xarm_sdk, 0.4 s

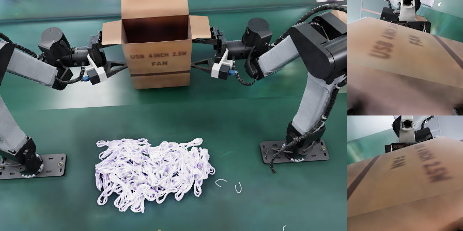R 279 -110 161, 0 100 -1, 26 1 97, 88. L 283 104 170, 2 -100 0, -26 -1 -97, 85. Camera -235 -30 809, 43 -1 -90, -6 -100 -2
right.set_servo_cartesian([278.9, -110.3, 161.0, 90.6, -15.0, -179.9])
right.set_gripper_position(802)
left.set_servo_cartesian([283.1, 103.8, 169.6, -89.7, -15.1, -179.2])
left.set_gripper_position(775)

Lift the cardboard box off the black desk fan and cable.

right.set_servo_cartesian([276.3, -105.1, 140.9, 91.2, -16.4, -179.6])
right.set_gripper_position(795)
left.set_servo_cartesian([278.5, 99.7, 147.7, -90.7, -16.4, -180.4])
left.set_gripper_position(781)
